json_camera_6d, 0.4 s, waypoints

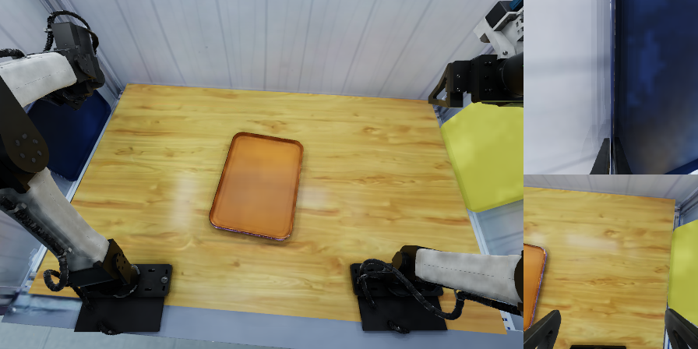R 354 -136 424, -2 0 100, 100 -1 2, 94. L -551 -200 598, -93 10 36, 37 45 81, 4. Camera 615, 0 -45 -89
{"right": {"position": [0.354, -0.136, 0.424], "rotation": [-0.010, -1.000, 0.000, 1.000, -0.010, 0.017], "gripper": 0.094}, "left": {"position": [-0.551, -0.200, 0.598], "rotation": [0.079, -0.887, 0.454, 0.371, 0.449, 0.813], "gripper": 0.004}}

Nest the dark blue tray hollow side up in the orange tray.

{"right": {"position": [0.354, -0.136, 0.424], "rotation": [-0.011, -1.000, -0.001, 1.000, -0.011, 0.017], "gripper": 0.094}, "left": {"position": [-0.547, -0.216, 0.564], "rotation": [0.082, -0.885, 0.459, 0.377, 0.454, 0.807], "gripper": 0.000}}
